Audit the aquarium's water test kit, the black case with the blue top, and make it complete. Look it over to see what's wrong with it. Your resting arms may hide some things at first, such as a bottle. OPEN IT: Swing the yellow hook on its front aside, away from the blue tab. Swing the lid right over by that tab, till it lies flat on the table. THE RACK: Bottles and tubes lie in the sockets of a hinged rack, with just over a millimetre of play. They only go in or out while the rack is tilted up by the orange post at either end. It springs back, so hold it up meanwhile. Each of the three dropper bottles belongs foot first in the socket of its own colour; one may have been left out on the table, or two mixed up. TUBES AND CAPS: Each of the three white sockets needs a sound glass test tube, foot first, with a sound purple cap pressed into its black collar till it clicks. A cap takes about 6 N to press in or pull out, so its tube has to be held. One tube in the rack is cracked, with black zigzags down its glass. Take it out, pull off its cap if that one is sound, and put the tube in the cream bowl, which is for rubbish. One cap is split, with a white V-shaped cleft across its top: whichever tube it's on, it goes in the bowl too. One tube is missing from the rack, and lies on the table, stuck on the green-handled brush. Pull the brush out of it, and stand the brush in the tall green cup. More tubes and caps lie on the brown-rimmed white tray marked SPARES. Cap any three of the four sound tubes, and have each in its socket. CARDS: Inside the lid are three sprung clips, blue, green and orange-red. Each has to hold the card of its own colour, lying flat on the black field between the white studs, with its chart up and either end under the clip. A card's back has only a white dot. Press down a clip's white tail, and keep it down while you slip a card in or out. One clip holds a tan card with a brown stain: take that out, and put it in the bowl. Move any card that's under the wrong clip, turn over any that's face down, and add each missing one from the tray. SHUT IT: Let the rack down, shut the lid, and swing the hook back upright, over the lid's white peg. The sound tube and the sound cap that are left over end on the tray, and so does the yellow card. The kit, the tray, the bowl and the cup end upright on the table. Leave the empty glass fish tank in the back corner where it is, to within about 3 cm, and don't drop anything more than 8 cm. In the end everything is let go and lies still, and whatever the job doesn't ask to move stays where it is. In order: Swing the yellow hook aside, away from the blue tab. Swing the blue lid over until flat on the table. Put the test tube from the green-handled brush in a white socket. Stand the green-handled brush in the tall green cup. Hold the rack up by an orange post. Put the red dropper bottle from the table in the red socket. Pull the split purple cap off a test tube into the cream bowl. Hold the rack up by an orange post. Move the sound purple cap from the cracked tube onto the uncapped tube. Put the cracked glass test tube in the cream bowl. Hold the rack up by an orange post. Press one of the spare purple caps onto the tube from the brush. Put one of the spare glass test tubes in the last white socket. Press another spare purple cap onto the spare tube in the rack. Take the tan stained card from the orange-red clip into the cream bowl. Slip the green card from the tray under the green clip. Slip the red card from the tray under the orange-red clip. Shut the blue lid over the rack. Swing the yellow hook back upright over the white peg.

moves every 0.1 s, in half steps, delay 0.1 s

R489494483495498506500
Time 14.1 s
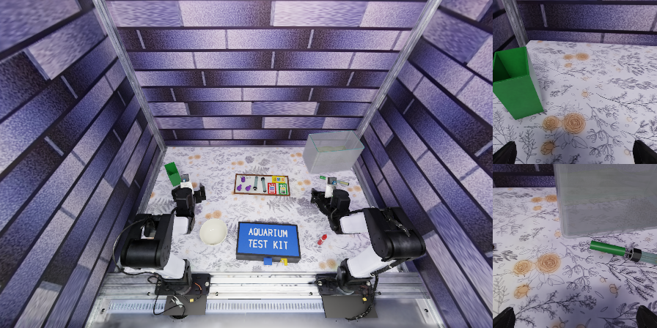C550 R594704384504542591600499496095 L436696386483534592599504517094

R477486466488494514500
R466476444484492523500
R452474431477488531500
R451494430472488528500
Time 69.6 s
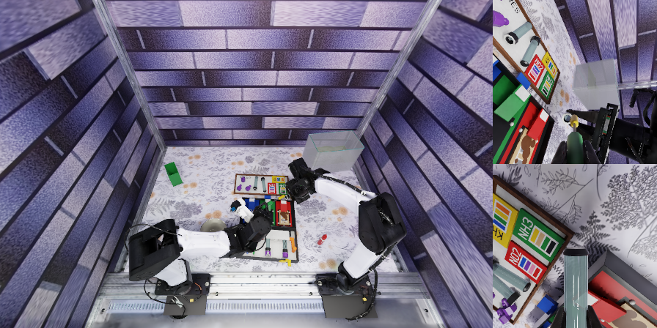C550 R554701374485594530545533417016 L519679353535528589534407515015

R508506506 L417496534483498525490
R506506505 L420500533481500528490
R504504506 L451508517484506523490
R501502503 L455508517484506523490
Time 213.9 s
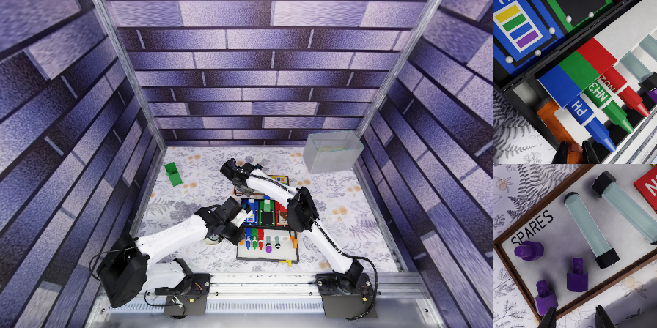C550 R503707390511589545576521439031 L499702326544589507572469438014

R503546513
R502538510
R505530512
R507526513
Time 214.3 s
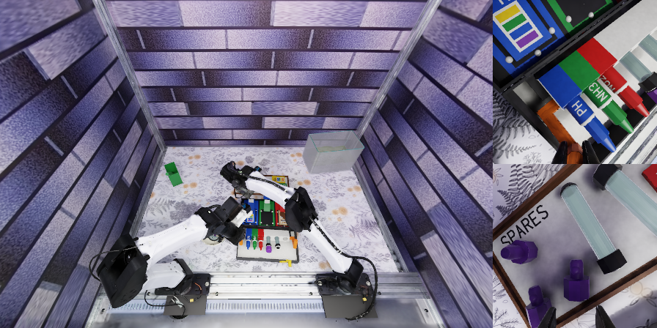C550 R502712391512589545577521439031 L499702326544589507572469438014

R508528515
R508530515
R509534514
R509528509
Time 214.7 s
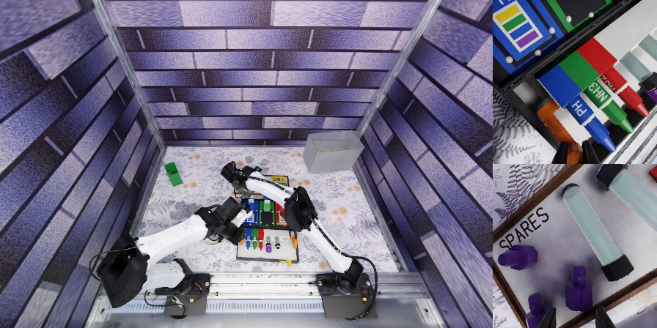C550 R502714392511589545576522439031 L499702326544589507572469438014

R507520508
R506516505
R506514505
R506514505
R506514505
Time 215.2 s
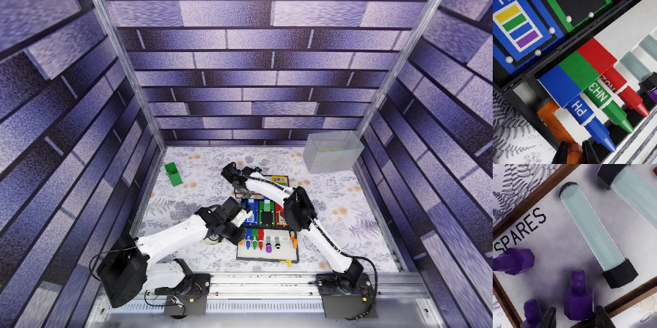C550 R502715393511588545576522439031 L499702326544589507572469438014

R507512504
R504510502
R501506498
R497502496
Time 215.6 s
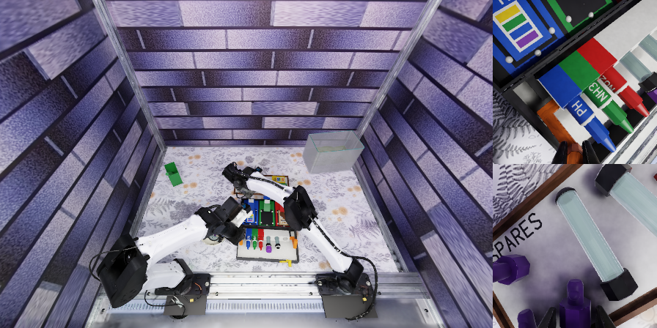C550 R504717394512589545577520439031 L499702326544589507572469438014

R497502496
R497500496
R497500496
R497500496
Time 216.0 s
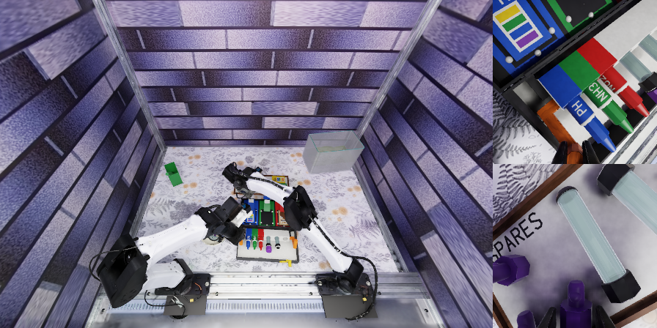C550 R503717394512589545577521439031 L499702326544589507572469438014

R498500495
R497500496
R497500496
R497500496
R497500496
R499500497499498502492
R499498497499500502492
R501498498499500502484
R498498499499500502487
R498496499501500503488
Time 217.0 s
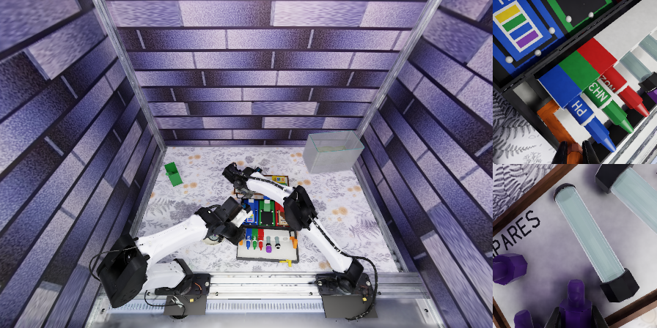C550 R504717393512589544577520439022 L499702326544589507572469438014

R498496499501500503492
R500496500502500501492
R500496500500500500492
hold
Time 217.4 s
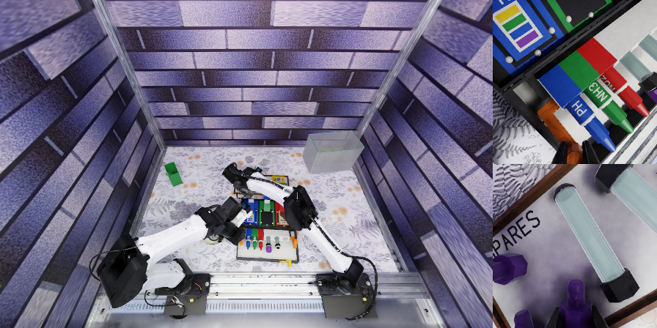C550 R504717393511589544577521439022 L499702326544589507572469438014

R500476500
R500458500
R524432479497494501490
R551414461496490498490
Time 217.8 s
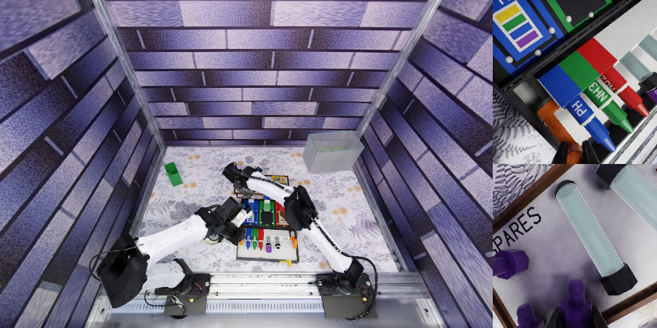C550 R503716392510590542577520439022 L499702326544589507572469438014

R568410447495488497490
R559396459502486505490
R554404465504486506490
R538432479504490505490
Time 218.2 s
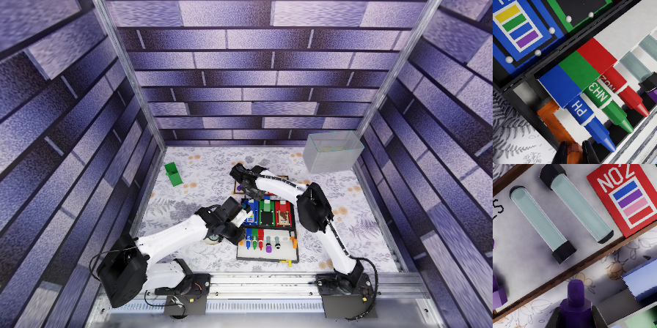C550 R515706380510593535581513443022 L499702326544589507572469438014

R532446476503488504490
R537452467501486503490
R551448452497484501490
R537442472503488504490
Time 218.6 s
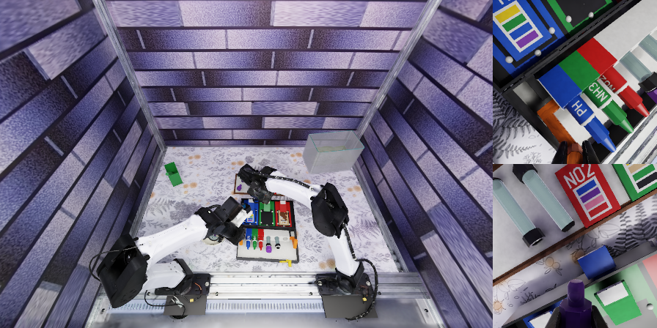C550 R522703371508595530584509447022 L499702326544589507572469438014

R532438472504488505490
R536448460502486501490
R548454441496484498490
R535456457498486499490
